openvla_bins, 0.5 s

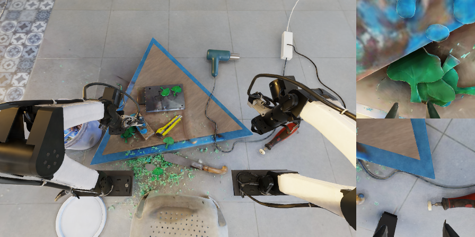R 326 33 635, -1 32 95, 90 -41 15, 51. L -262 41 746, -2 31 95, 14 94 -30, 25. Camera 755, 0 -31 -95

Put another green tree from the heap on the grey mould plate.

128 128 128 128 128 128 144 128 127 128 130 128 128 65
